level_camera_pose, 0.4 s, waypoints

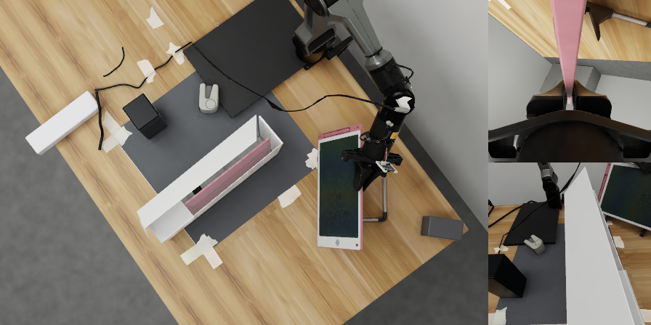R 259 1270 94, -26 58 -77, 92 40 -2, 6. Camera 1483, 0 99 11, 100 0 0
R565817274474558423592540498006

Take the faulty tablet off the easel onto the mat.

R527816259492562422600501491000
